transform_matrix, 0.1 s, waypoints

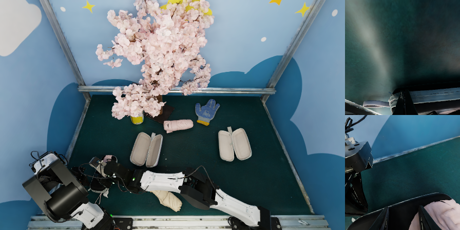R 222 377 53, 39 81 -43, 91 -42 1, 43. L 166 424 31, 6 -30 -95, 99 -13 10, 0. Camera -122 67 891, 63 -3 -78, -1 -100 3
right matrix: 0.171 0.907 0.386 0.222 0.398 -0.422 0.815 0.377 0.901 0.014 -0.433 0.053; gripper: 0.043
left matrix: 0.155 0.986 0.061 0.166 0.944 -0.129 -0.305 0.424 -0.292 0.105 -0.951 0.031; gripper: 0.000

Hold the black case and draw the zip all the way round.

right matrix: 0.193 0.907 0.374 0.218 0.449 -0.421 0.789 0.366 0.873 0.015 -0.488 0.025; gripper: 0.044
left matrix: 0.180 0.982 0.050 0.155 0.940 -0.157 -0.302 0.422 -0.288 0.102 -0.952 0.029
